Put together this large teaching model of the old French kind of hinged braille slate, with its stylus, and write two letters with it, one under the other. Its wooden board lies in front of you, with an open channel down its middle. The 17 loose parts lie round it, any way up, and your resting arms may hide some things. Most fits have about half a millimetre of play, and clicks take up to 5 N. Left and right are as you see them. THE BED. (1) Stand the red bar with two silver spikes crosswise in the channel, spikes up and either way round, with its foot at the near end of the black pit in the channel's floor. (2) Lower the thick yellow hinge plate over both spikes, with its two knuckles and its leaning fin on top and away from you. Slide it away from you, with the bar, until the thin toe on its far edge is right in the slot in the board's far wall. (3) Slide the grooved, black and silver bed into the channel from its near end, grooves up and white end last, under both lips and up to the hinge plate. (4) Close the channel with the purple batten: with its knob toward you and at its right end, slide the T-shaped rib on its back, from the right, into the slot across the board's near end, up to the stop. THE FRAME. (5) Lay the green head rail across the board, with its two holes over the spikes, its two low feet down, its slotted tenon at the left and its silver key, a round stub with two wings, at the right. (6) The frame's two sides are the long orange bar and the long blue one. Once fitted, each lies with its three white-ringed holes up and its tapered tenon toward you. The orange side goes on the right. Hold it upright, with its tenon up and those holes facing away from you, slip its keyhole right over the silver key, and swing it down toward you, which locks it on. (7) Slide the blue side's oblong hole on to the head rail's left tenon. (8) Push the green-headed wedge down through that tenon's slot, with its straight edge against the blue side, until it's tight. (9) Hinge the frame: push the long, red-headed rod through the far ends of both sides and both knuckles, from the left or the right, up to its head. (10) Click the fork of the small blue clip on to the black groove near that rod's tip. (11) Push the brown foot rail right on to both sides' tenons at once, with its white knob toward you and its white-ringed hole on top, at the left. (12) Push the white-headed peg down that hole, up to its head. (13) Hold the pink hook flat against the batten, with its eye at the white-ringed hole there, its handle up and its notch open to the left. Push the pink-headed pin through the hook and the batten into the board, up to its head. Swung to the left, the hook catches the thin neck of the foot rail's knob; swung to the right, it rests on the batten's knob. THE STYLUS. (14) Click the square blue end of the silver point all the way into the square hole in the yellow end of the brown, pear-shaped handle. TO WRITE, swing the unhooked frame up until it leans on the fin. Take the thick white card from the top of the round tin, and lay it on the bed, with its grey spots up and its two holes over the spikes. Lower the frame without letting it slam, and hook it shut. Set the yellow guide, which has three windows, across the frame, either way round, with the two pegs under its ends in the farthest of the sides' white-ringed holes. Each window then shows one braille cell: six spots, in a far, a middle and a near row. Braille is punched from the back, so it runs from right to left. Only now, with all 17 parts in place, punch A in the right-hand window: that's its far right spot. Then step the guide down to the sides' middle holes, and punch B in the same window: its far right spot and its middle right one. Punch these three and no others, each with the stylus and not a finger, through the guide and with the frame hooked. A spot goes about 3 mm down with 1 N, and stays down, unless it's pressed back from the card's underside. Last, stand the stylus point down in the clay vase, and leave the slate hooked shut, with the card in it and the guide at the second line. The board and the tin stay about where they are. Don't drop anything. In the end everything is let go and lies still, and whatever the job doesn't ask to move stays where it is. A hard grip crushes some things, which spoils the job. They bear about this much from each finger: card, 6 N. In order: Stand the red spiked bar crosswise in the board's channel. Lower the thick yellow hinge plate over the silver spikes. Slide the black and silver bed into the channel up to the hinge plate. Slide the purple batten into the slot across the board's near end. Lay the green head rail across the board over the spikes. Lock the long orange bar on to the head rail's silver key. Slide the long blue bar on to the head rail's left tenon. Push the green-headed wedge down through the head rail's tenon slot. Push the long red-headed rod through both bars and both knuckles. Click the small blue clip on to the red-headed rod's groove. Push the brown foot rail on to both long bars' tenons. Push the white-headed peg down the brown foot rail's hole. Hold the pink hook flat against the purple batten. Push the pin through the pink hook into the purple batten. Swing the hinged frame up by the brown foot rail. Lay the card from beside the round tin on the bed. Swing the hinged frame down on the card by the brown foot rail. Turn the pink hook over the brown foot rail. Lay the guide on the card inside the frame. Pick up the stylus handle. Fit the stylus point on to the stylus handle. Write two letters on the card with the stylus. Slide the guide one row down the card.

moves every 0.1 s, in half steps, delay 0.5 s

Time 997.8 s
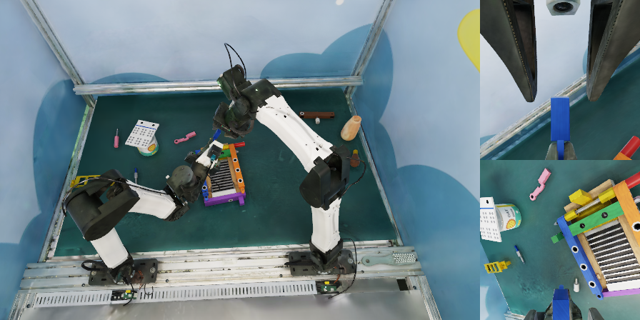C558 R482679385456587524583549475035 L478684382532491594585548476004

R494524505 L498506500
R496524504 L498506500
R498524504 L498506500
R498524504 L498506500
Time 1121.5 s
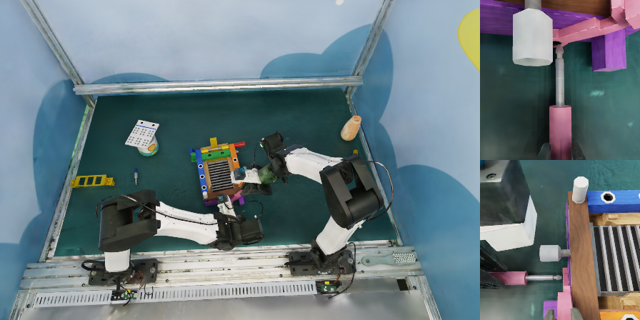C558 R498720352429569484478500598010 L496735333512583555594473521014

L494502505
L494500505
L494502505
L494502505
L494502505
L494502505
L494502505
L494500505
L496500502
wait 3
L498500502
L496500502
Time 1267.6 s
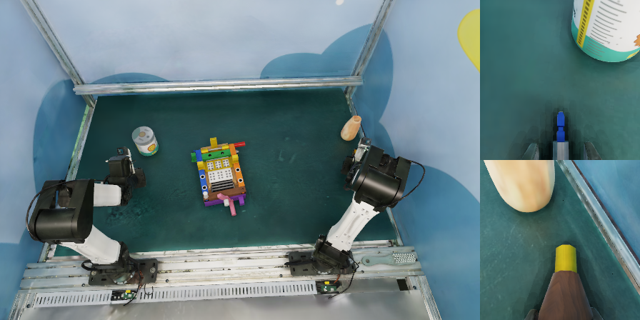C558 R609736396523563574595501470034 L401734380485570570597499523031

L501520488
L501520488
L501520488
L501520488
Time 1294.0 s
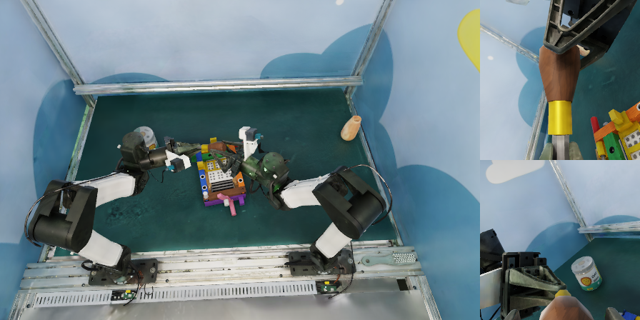C558 R480678372415488552542546578060 L468685374593508536515581444011

R500498500500500500484
R500498500500500500484
R500498500500500500484
R500498500500500500484
R500498500500498500484
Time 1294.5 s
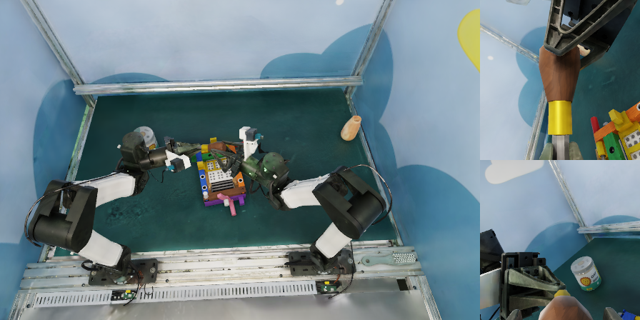C558 R480678372416489552542546578055 L468685374593508536515581444011

R500498500500498500484
R500498500500500500492
R500498502500500500492
R500498502500500500492
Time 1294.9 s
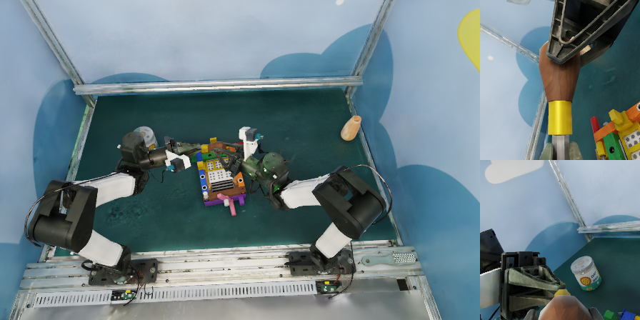C558 R480678372416489552542546578035 L468685374593508536515581444011

hold
hold
hold
L500498500502500500518
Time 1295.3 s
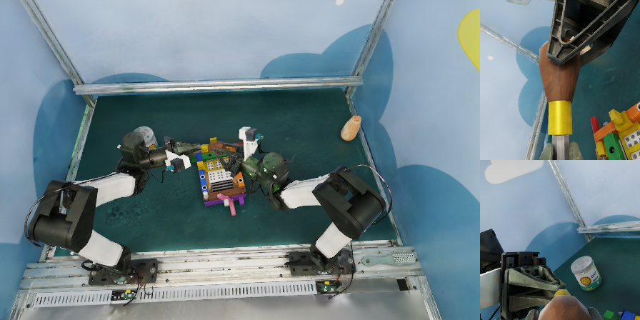C558 R480678372416489552542546578034 L468685374593508536515581444011

L502494500504502500518
L502494500504502500514
R500494502
R502492500 L487496493502500500500
R502492500 L475488489504498500500
R502492500 L456494481498498498500
R500498502 L439506477488496497500
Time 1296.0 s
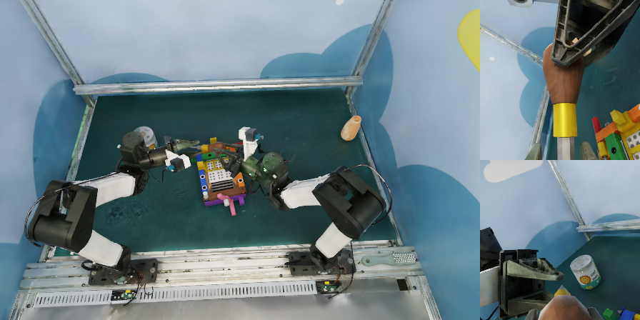C558 R480679372416490553543546578034 L468684375593507536515582445027

R500504502 L441534476465492494500
L455560473443492490500
L475590477416488483500
L486606483401482477500
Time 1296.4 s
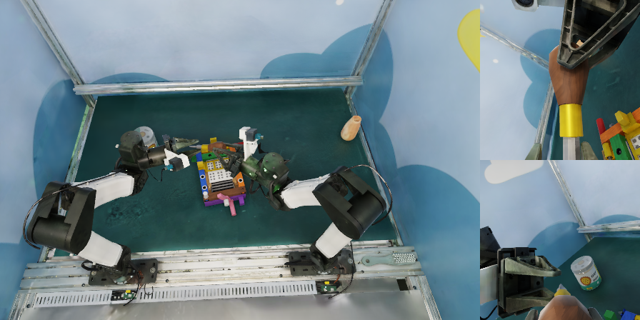C558 R480678372416488552542546578034 L467682374593506536516583447027

R499492508502502498490 L491612489392476474500
R497484512502504496490 L489610493390470472500
R491490531498508484490 L487602495398468471500
R485490546495510474490 L487596495406468472500
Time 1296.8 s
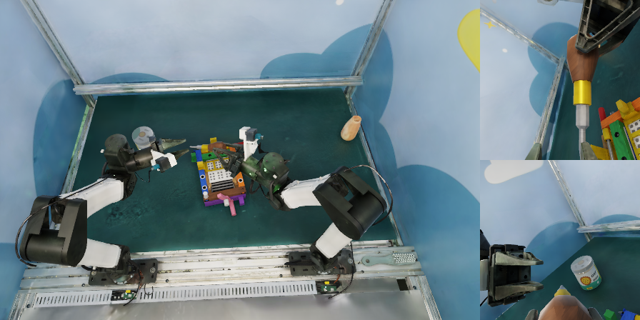C558 R480678372416489553542546578034 L458681373591505542523577441027

R481514561490512461490 L489584493423474478500
R483546568482514448490 L491568495440478483500
R491564565479514438490 L493558491457486491500
R497574561476512432490 L497556488467492496500
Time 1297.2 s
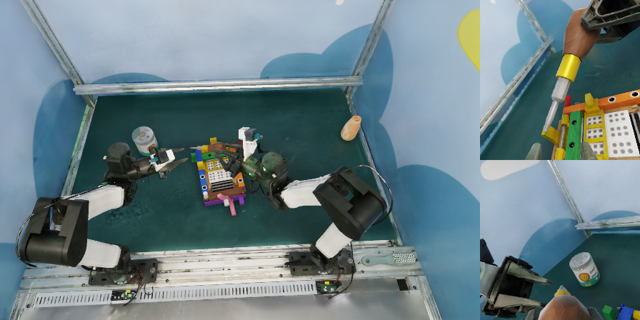C558 R479679372415492553544547577034 L456691372587513548538542418027

R506578550474510428490 L496550486476496499500
R515578543474508428490 L498548486480498500500
R526572531472504427490 L500544486482500502500
R531568527472502427490 L500542486484500502500
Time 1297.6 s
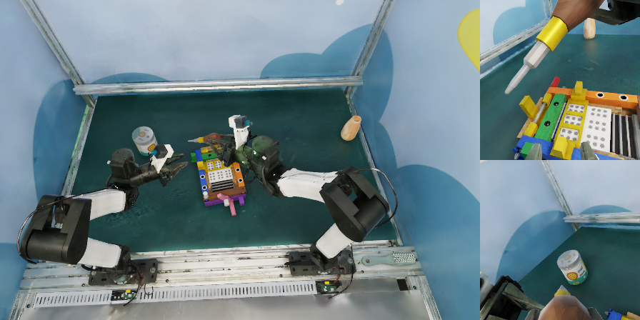C558 R475678380417507556553542573034 L455698372583519553552510415027

R540560516472498427490 L500542486486502504500
R547558507469496425490 L500542486486502504500
R554552494470494427490 L500542486486502504500
R559544487468492429490 L500542486486502504500
